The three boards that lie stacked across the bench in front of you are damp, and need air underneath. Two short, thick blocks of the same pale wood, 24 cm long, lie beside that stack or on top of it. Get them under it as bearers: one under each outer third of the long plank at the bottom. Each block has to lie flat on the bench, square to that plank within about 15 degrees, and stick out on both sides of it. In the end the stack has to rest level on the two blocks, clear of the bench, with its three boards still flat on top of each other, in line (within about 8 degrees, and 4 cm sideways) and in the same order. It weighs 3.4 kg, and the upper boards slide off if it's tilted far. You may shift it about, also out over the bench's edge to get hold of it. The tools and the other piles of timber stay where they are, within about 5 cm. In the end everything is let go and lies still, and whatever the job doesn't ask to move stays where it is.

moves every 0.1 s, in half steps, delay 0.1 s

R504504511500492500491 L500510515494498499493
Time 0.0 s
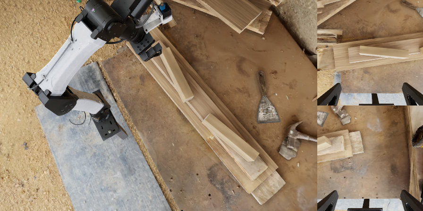C576 R586677191540589523547502412095 L498676347544587522549498413095

R510508522499484502491 L501520531486494498493
R519518553500462504495 L495546573469488490500
R528528586504440506500 L491564604456484482500
R530532611508424506500 L473570624449482467500
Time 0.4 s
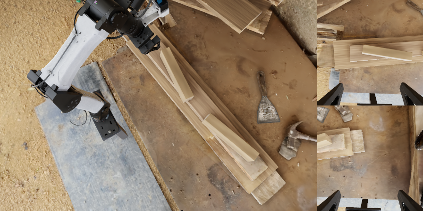C576 R587678193538590523551501414087 L497678352542588520554493416088

R527532623512416503500 L464568625450482455500
R520532628515410500500 L446556616460482444500
R514532632519408498500 L434544608468482437500
R505536632523408498500 L431542607478480433500
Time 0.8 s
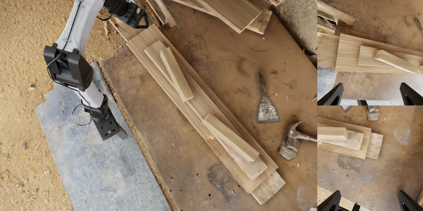C576 R593687212519591537582507443087 L484693378554584505568460438088

R498538633526408497500 L430544609484480431500
R487540633530410496500 L433546612494482433500
R482542635534410498500 L431548616497484435500
R472546632538412498500 L428544621507484437500
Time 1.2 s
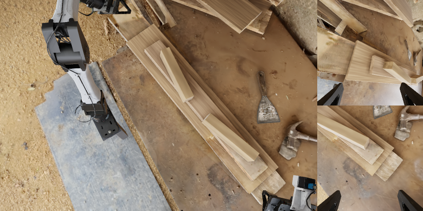C576 R594695229502588548597510478087 L470703394572569507564437455088

R467548632540412499500 L424540626513482438500
R457552626545414499500 L415546608514478441500
R454550622549416499500 L405554595515476443500
R465552599539424502500 L397568574517472444500
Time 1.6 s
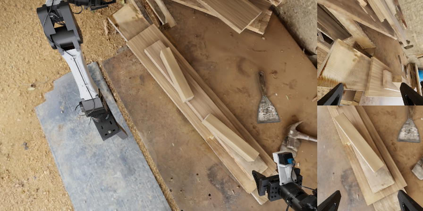C576 R591707251477579556596509527087 L453718415587546519550422463088

R481554579529432505500 L394576563519468445500
R484532548520454505500 L439574540512480455500
R473514516510472511500 L483566527506492463500
R462494496505486513500 L527552517502504472500
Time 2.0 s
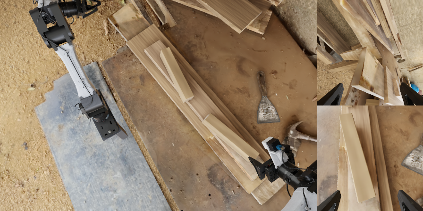C576 R592716264463574557584500555087 L436735423590527533538413468088

R468486498505492513500 L554544507496510476500
R471488500502494514500 L564544499490510478500
R472490498502496514500 L562548496486510478500
R476490500501498512500 L540530494489504482500
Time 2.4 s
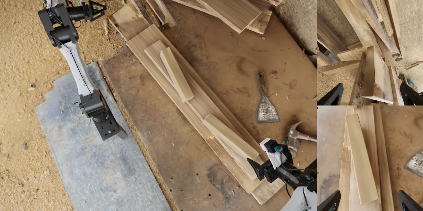C576 R591716263460572556582500558087 L442744425593522529531411466088

R482498501500498509500 L521514497492500483500
R489500499499500506500 L509494495495498487500
R495502497 L503490497495496487500
R499504497 L503490497495496487500
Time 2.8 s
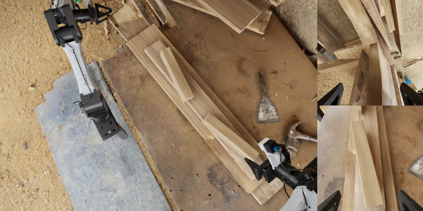C576 R588715264456570557581503559087 L447749425595520524528410467088

R501504498 L503490499495496487500
L502494496494496489500
L501498498495498491500
hold
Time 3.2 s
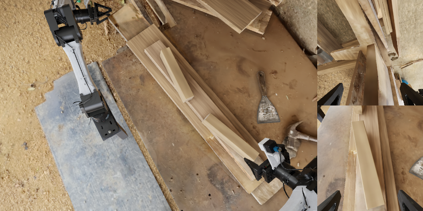C576 R587715264456570556581504559087 L448748425595516525524408469088

hold
hold
hold
hold
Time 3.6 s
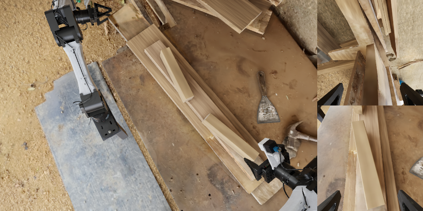C576 R587715264455570556581504559087 L448748424596515525522407470088

hold
R502524501498496499500 L522504501500508504500
R501548503499492497500 L547508500497514507500
R498572504497488497500 L564514499496520509500
R499588506497486497500 L578522494491524509500
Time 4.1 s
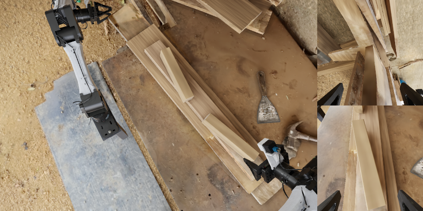C576 R587716263455570556580504559087 L448747425596515525522408469088

R500586509498486495500 L568522496493518510500
R503578508501490494500 L551524495491510509500
R504552506501492494500 L528520493492504507500
R506532505501494494500 L508502502500502509500
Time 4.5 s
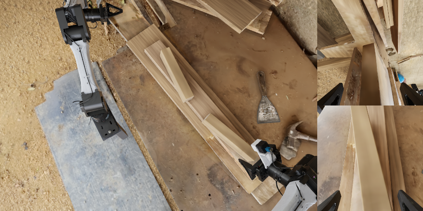C576 R586728264452570553578506563087 L461751424598516514520406472088

R508520506501496494500 L499480513509502509500
R505518504501496494500 L499476511509502509500
R505516504498496495460 L500476509509502509460
R502516501497496497460 L500476509507502508460
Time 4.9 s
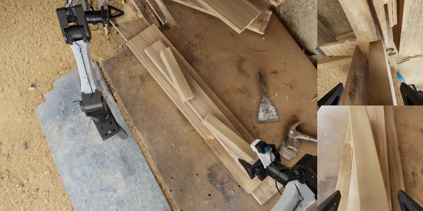C576 R586729264452570554578504563087 L461753424598517514520406473088

R502514501497496497460 L499478506507502508460
R500510500498498499460 L501492503504502506460
R502508501498498499460 L501502498500502504460
R500508500498498499461 L501504498499502502466
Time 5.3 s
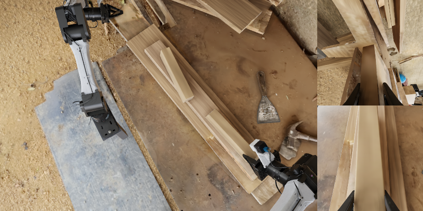C576 R587730264453570553577503564040 L461750425597519515522407470034

R500506500498498499461 L501504498499502502466
R500506500498498499461 L501504498499502502466
R497484497500502500490
R492460494502506501490
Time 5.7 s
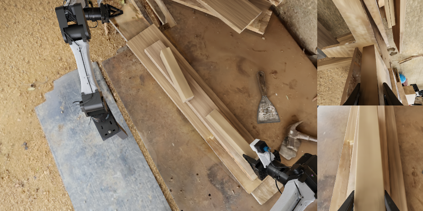C576 R587730264452570553577504564040 L461750425597519515522407470034

R482446487504512502490 L501496498
R470434479507518503490 L501488498504500502490
R459420470508522506490 L502476501
R455406468513526506490 L504466502505500503490
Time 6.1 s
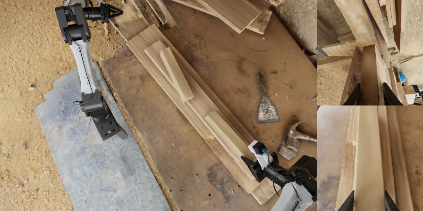C576 R584729262453571553579506561040 L461750425597520514523407471034

R474410486517522501490 L504458502505500503490
R491416500520516500490 L504452502507500503490
R505426513522512499490 L502452501508500502490
R503436512522510501490 L504452502508500502490
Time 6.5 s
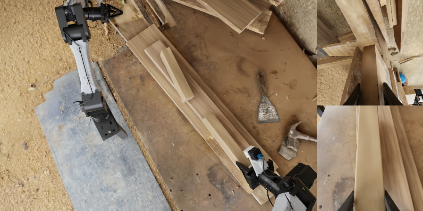C576 R579726257456571555583508556040 L461750425597521514524407472034

R501438512519508502490 L503452503508500502490
R498436508519506502490 L503452503508500502490
R496438509519504502490 L505452504508500502490
R495444511519504502490 L505452504508502502490
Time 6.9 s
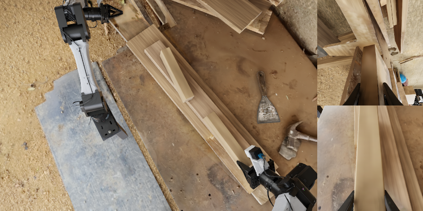C576 R579724258458571556584506554040 L461750424597521514524407472034

R495458511515502505490 L505452504508502502490
R496480509510500507490 L506452507509502500490
R497498505504500506490 L506452507509502500490
R499504502 L506454507509502500490
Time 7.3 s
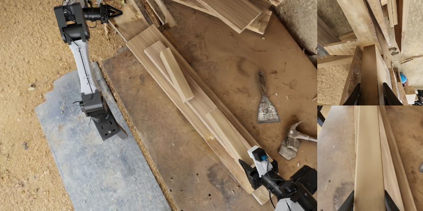C576 R579717259459567562584503554040 L460750424596522514525407472034

R500506500 L507454508510500498490
R502508501 L508456510511500494490
R502508501 L510456511511500494490
R502508501 L510460511512500492490
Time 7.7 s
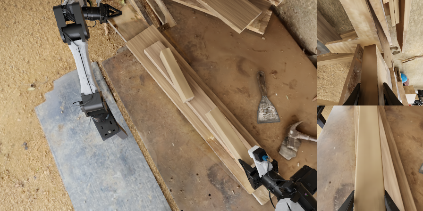C576 R579717259458566562584503554040 L460749423596525513528408474034

R502508501 L510466511512500492490
R500508500 L508472512510500492490
R500506500 L507478510510500493490
R500504500 L505482509508498493490
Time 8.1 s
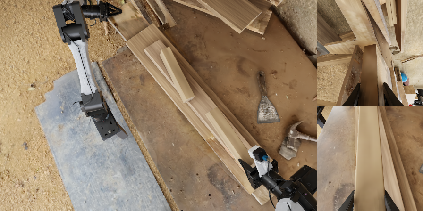C576 R579717259458566562584503554040 L460746424596525513528408472034

L503486508508498493490
L501488507507498494490
L501488507507498494490
L501488507507498494490
L501488507507498494490
L501488507507498494490
L501488507507498494490
L502488505507498494490
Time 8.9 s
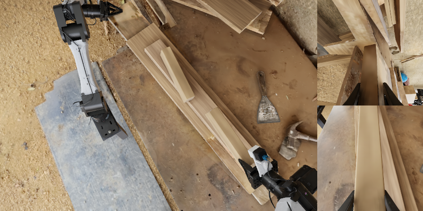C576 R579717259458566562584504553040 L461746424596524513527408472034

L500490504507498494490
L500488504505498494490
L499488506505498494490
L499488506505498494490
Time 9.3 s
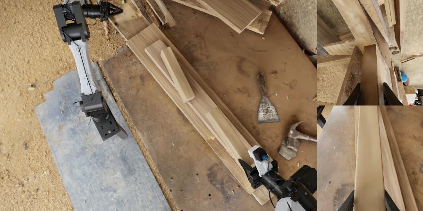C576 R579718259458566562584504553040 L461746424596524513527408471034

R494500495 L497486505505498494490
R488500492 L498484504507498494490
R466498478503502499490 L497480501506498496490
R447496467 L496476498506498496490
R424482454506504496490 L500472491506498496490
R421464457513506491490 L503474484506498496490
R408462455517506488490 L509474471506498496490
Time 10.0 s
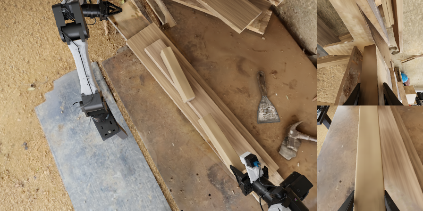C576 R570720252456566561585509551040 L461744423596524514528409471034

R400468458516506490490 L516476466506498496490
R395476469515506492490 L521476459506498496490
R397482479516506494490 L527480455
R414488495514508493490 L531482453
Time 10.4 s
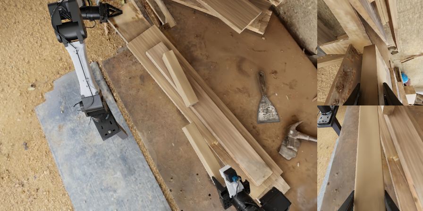C576 R552717243459565564587506549040 L462739417596524516528409469034

R431490506512512492490 L536486451503500499490
R450494517510516492490 L539488450
R462496520509520491490 L541490449
R466500526509522491490 L541492449501500498490
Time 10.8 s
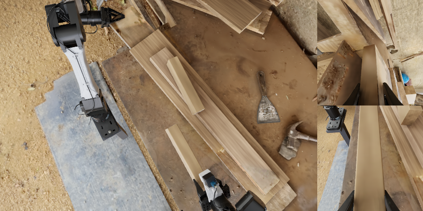C576 R538716242460563567588506547040 L466734408595525518529410467034

R468500531508524488490 L539496450
R463500542510526489490 L536498451
R461498550510530487490 L534496454501500498490
R458498562513534486490 L532498460
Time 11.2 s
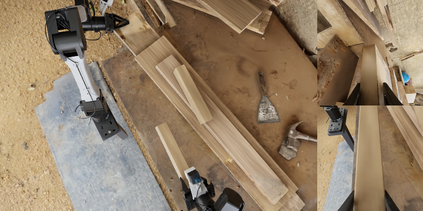C576 R526719243463565566590508543040 L471730398595526518531411467034

R458494571516538485490 L529496461
R500500500500500500490 L500500500500500500490
R500500500500500500490 L500500500
R515494500 L493512525
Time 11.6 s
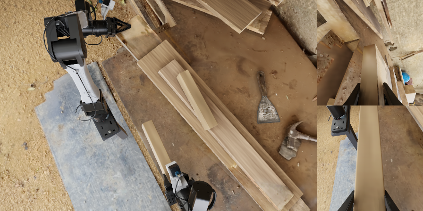C576 R516723245464569563591512539040 L473726392594527518532411467034

R490488517510496492490 L485524537
R497484521513496491490 L485526537
R511482523516502490490 L487528538
R513480524518502491490 L485532537
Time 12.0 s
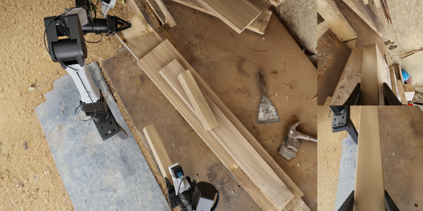C576 R515725243461571559590516540040 L474725392594529516533411467034

R512480526518502491490 L485532537503496495490
R512480526518502491490 L485532537503496495490
R513480524516502490490 L485534537503496495490
R510484520515502492490 L486530535503496495490
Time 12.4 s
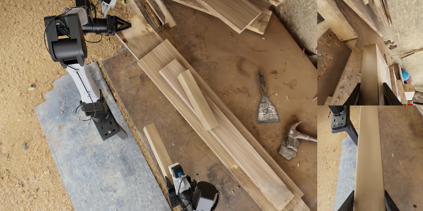C576 R515724244462570560591514540040 L474726392595529516532411467034

R507486514510502493490 L488522530504496495490
R505490509507500494490 L486510526506496496490
R501498503 L485500522506496496490
L486494520508496497490
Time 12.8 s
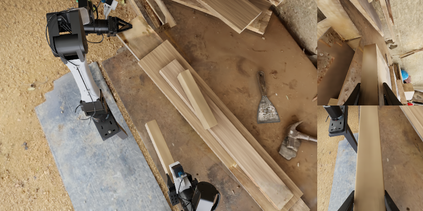C576 R517722246465568564591509540040 L474730394595528514531410469034

L488492516505496498490
L488492512505496498490
L488492512505496498490
R496504500 L485490508505496498490
R490504502500502500490 L480488504507494499490
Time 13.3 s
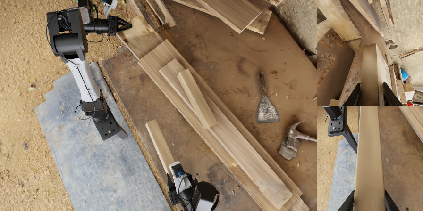C576 R517722246465568564591509540040 L474730395595528514531410468034

R481510509502506501490 L475484497507494499490
R472516513503512499490 L471480487507492499490
R465522519503518499490 L467476476507492499490
R462524524504522500490 L465472466507492499490
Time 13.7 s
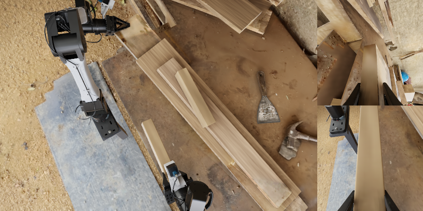C576 R512723247466568565591507541040 L471729395595527517531410468034

R464520534507528499490 L466466455507492499490
R465520541510532498490 L469462448508494502490
R465522548510536498490 L475462444508494502490
R464526549511540496490 L479464446506494501490
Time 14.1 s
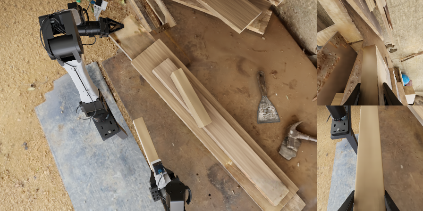C576 R502727249470568567593505537040 L465727393594526522532411468034

R461526555512544497490 L482474448506496501490
R458524562515548496490 L484482449
R456522570515548496490 L490486456504498500490
R456514581512548497490 L495488458
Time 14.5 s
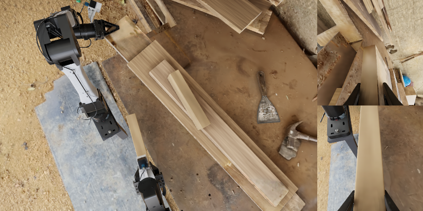C576 R490735253479569569596502528040 L461725389593526526534412468034

R457496597512546499490 L503488464
R457486606509544500490 L507486466
R474492609504548500490 L508486468
R493508600497550497490 L510486469
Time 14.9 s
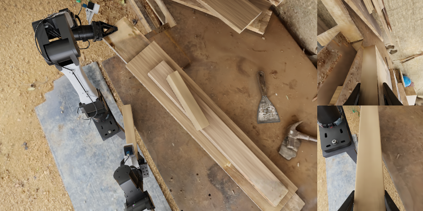C576 R478738265488570571599501515040 L460725388593526527534412468034

R523522588492556494490 L510486469
R544528576491558491490 L510486469
R558524571492558490490 L511490472
R564518572494556489490 L515496478
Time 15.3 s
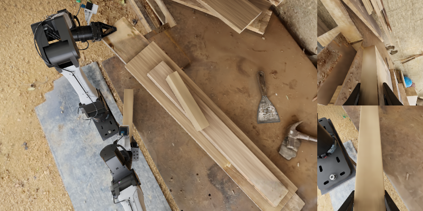C576 R473739279499571570600504497040 L459723387592526529535413467034

R574514574497556488490 L517502482499506497490
R577514571498554486490 L518506484497506497490
R580516566496552485490 L515504487496506498490
R580518561496550485490 L517504488496506498490
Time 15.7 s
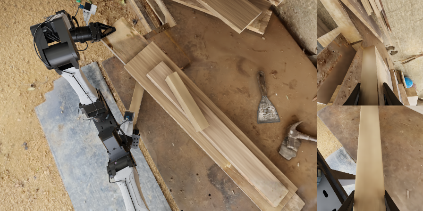C576 R477739292512572569597506477040 L458723386592526530535413466034

R582518560494548484490 L517504488496506498490
R583518558494548484490 L517504488496506498490
R585516555495546482490 L514504489
R586516549493546481490 L514504489
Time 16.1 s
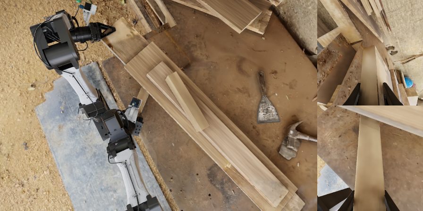C576 R482740305522572565592507461040 L458723386592526530535413466034

R583518539491544481490 L517504488
R582520532491544481490 L516504490
R582522518490542480490 L516504490
R582524509490542480490 L516504490
